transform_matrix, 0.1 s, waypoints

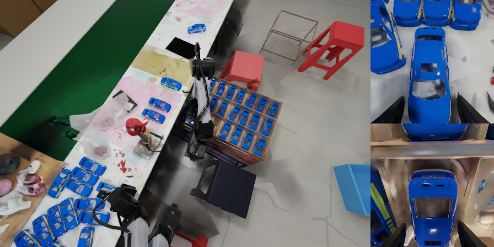R 104 -422 30, 0 1 -100, -100 8 0, 65. L 266 172 244, 70 2 -72, 4 -100 0, 66. Camera 0 0 1026, 14 -33 -93, -92 -39 0
right matrix: -0.080 -0.997 -0.003 0.104 -0.997 0.080 0.010 -0.422 -0.010 0.004 -1.000 0.030; gripper: 0.065
left matrix: 0.716 0.039 0.697 0.266 0.030 -0.999 0.025 0.172 0.697 0.003 -0.717 0.244; gripper: 0.066

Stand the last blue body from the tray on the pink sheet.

right matrix: -0.077 -0.997 -0.001 0.104 -0.997 0.077 0.015 -0.423 -0.015 0.002 -1.000 0.031; gripper: 0.063
left matrix: 0.724 0.035 0.689 0.267 0.027 -0.999 0.024 0.172 0.690 0.001 -0.724 0.244; gripper: 0.063
